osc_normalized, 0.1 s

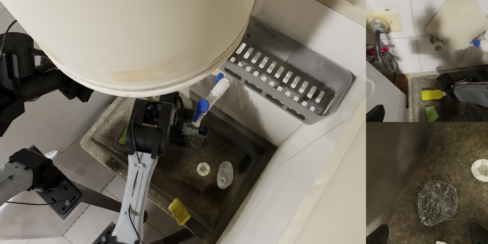R 427 14 -23, 36 -33 -87, -87 -45 -19, 92. L 274 195 483, 83 -2 -55, -2 -100 -1, 92. Camera 143 -201 1124, 24 21 -95, 66 -75 0

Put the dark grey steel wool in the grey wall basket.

[-0.008, -0.002, -0.006, 0.004, 0.004, 0.006, -1.00, 0.000, 0.000, 0.000, 0.000, 0.000, 0.000, -1.00]
